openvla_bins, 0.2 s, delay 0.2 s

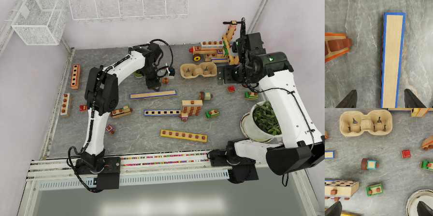R 270 -123 712, -1 -4 100, 100 -5 1, 92. L -29 -120 938, 26 41 87, 14 88 -46, 56. Camera 844, -2 -47 -88

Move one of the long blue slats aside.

128 128 128 128 128 128 255 130 129 131 128 129 129 154
